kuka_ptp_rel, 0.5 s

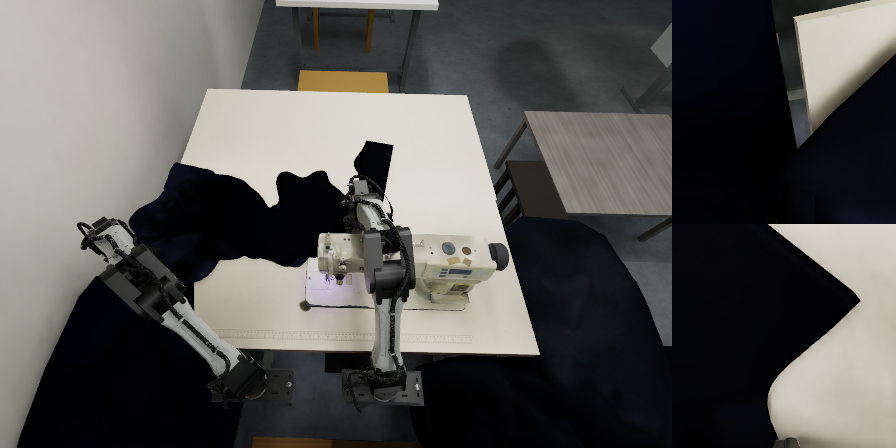R joints 8 126 91 -48 -2 74, 438 -102 16, 13 6 -99, -91 -40 -14, 0. L joints 50 136 111 -65 0 -31, 296 512 17, -1 0 -100, 99 -17 -1, 9. Camera -83 -32 953, 52 0 -85, 2 -100 2

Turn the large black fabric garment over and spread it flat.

R: PTP_REL {A1 1.59, A2 0.94, A3 6.05, A4 -5.84, A5 0.84, A6 2.22}
R: GRIP(53.4)
L: PTP_REL {A1 0.00, A2 0.00, A3 -0.01, A4 0.00, A5 0.01, A6 -0.08}
L: GRIP(0.0)
